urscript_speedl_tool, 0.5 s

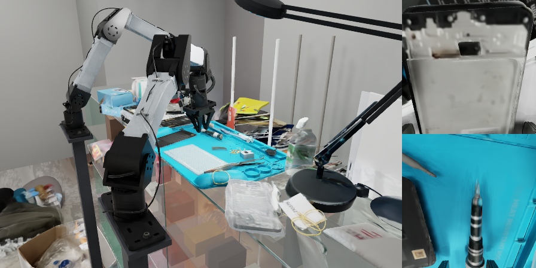R 2 349 1016, 10 99 8, 77 -12 63, 31. L -116 323 1237, 0 99 -11, -99 -1 -12, 92. Camera 371, 0 34 94, 100 0 0

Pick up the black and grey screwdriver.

speedl(in_tool([0.000, 0.000, 0.001, 0.00, 0.00, 0.00]), a=5) # right
rq_move(166) # right
speedl(in_tool([-0.004, 0.003, 0.000, 0.01, 0.00, 0.00]), a=5) # left
rq_move(1) # left
